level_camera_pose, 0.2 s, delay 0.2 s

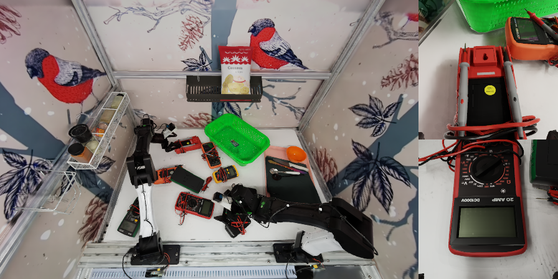R 57 810 263, -69 70 19, 27 1 96, 89. L -187 792 648, 80 54 28, 34 -2 -94, 89. Camera 887, 1 77 64, 100 -1 0
R514702316431570519527501596089 L453698412580554528534498406089

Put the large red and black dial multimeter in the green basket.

hold
